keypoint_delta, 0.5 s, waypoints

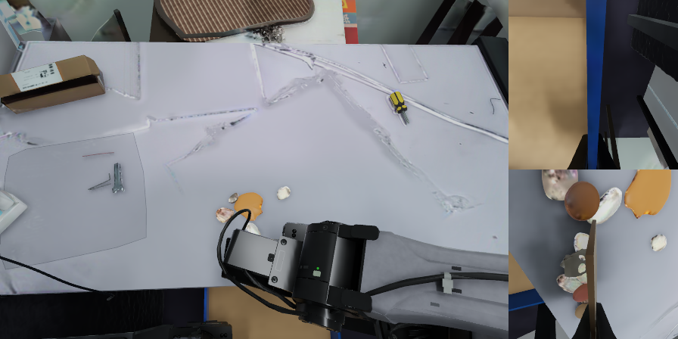R 95 505 86, 10 93 34, 12 -35 93, 3. L -68 634 -45, -1 98 20, -100 0 -3, 7. Camera 560, 3 91 42, 100 -4 0

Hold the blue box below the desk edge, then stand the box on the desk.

R502496463481505479474512472 L500500500507500500493500500
